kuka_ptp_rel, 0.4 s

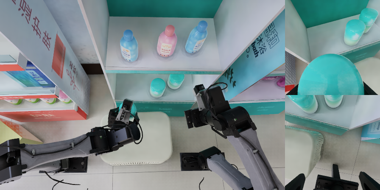R joints 21 56 62 -77 3 7, 180 -257 201, 32 7 -95, 23 -97 0, 92. L joints -75 80 50 -23 -42 -40, 202 29 153, 77 -24 -60, -33 -94 -4, 74. Camera -11 -11 955, 34 -3 -94, -1 -100 3

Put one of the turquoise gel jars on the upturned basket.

R: PTP_REL {A1 11.03, A2 3.62, A3 -5.61, A4 12.65, A5 7.09, A6 10.89}
L: PTP_REL {A1 -9.16, A2 -7.54, A3 -6.43, A4 -1.25, A5 -0.32, A6 -0.30}
L: GRIP(58.1)
